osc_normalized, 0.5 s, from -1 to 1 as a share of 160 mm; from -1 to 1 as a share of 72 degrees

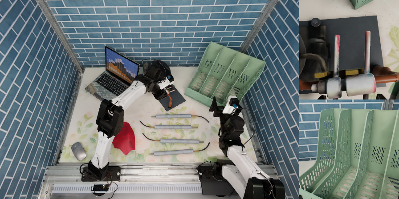R 329 -340 218, 99 -15 -3, -15 -99 1, 93. L 440 -33 121, 24 -50 -83, -89 -45 1, 49. Camera -90 36 935, 51 1 -86, 0 -100 -2

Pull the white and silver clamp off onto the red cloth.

[0.000, 0.000, 0.000, 0.000, 0.000, 0.000, -1.00, 0.001, -0.001, 0.006, 0.001, -0.001, 0.002, 0.06]
